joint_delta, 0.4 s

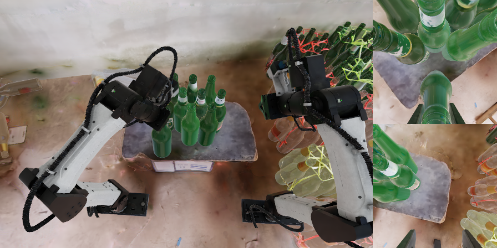R joints 16 74 96 -80 0 0, 268 -204 308, 50 15 -85, 28 -96 0, 52. L joints -33 76 87 -77 0 1, 237 125 250, 33 -21 -92, -56 -83 -1, 28. Camera -99 26 871, 45 2 -89, 6 -100 0

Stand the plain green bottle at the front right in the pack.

R500500500500500500501 L498505511557499487472
